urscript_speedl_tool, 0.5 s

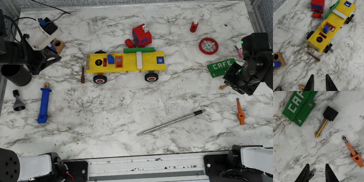R 331 681 304, 3 98 21, 80 10 -59, 26. L -254 547 341, 48 78 41, 64 1 -76, 19. Camera 790, -1 93 38, 100 1 0

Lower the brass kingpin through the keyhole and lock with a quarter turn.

speedl(in_tool([0.005, -0.007, 0.043, -0.21, 0.13, 0.42]), a=5) # right
rq_move(180) # right
speedl(in_tool([-0.111, 0.049, -0.049, 0.27, 0.08, -0.37]), a=5) # left
rq_move(200) # left
